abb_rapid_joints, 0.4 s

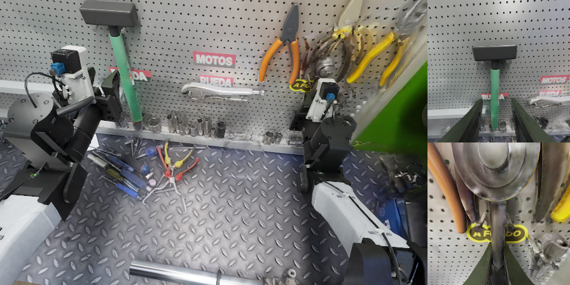R joints 3 115 74 43 2 -2, 598 -203 260, 100 2 3, 2 -100 2, 16. L joints 3 83 65 19 2 3, 482 248 378, 100 1 2, 1 -100 -5, 48. Camera 131 -21 724, 54 7 -84, 13 -99 0
T_ROB_R: MoveAbsJ [3.1,115.1,74.0,42.8,1.7,-1.6], vmax, fine, tool0;
T_ROB_R: g_MoveTo 16.4;
T_ROB_L: MoveAbsJ [2.9,82.9,65.1,19.3,2.5,2.9], vmax, fine, tool0;
T_ROB_L: g_MoveTo 47.9;

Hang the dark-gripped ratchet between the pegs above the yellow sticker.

T_ROB_R: MoveAbsJ [3.2,117.7,73.0,42.7,1.9,-2.7], vmax, fine, tool0;
T_ROB_R: g_MoveTo 0.0;
T_ROB_L: g_MoveTo 48.2;
